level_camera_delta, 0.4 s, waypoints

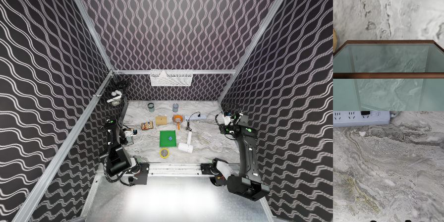R 410 658 363, 1 82 57, 100 -1 -1, 26. L -345 771 319, -2 100 3, 33 3 -94, 79. Camera 887, -1 78 63, 100 1 0

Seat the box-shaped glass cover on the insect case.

R500500500500500500501 L593459630497507498494
